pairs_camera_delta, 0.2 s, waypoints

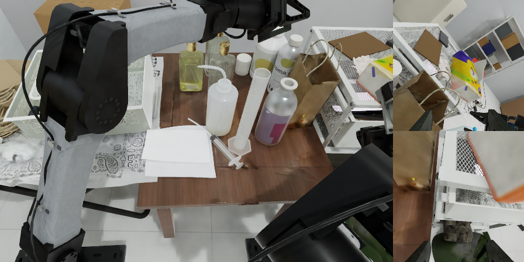R 383 5 527, 16 -22 96, 96 -18 -20, 60. L 211 -238 530, 97 0 24, 24 -2 -97, 59. Camera 554, 2 -62 -78

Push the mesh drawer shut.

done
